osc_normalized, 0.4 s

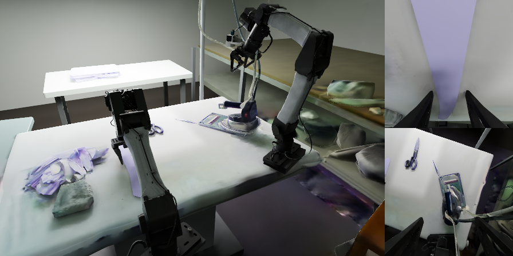R 272 -359 313, 45 -1 -89, -1 -100 1, 95. L 418 138 14, -18 6 -98, -30 -95 0, 60. Camera -316 541 580, 61 -63 -47, -72 -70 0

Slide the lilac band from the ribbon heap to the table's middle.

[0.000, 0.000, 0.000, 0.000, 0.000, 0.000, -1.00, -0.001, -0.003, 0.000, -0.004, 0.002, 0.002, 1.00]
